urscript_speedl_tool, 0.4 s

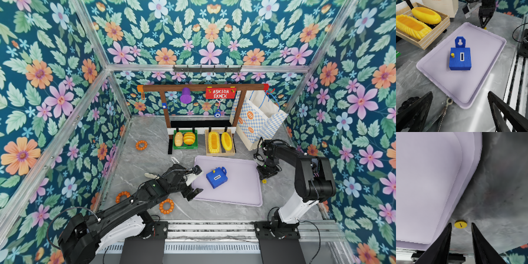R 384 875 381, 5 99 -13, 95 0 32, 37. L -3 766 307, 66 65 38, 50 -1 -87, 92. Camera 901, 1 78 63, 100 -1 0

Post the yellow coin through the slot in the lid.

speedl(in_tool([0.000, -0.001, 0.002, 0.00, -0.01, 0.00]), a=5) # right
rq_move(183) # right
speedl(in_tool([0.000, 0.000, 0.000, 0.00, 0.00, 0.00]), a=5) # left
rq_move(0) # left
